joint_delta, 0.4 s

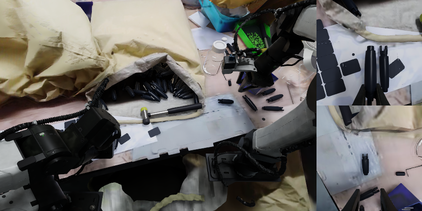R joints -15 83 60 -67 -16 -101, 230 -332 98, 12 25 -96, 96 -29 4, 31. L joints -47 51 25 -41 -20 -43, 147 132 48, 47 -13 -87, -21 -98 3, 16. Camera -83 16 553, 53 -12 -84, -20 -98 1

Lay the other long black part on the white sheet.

R511516455533506492501 L502494499487492508484
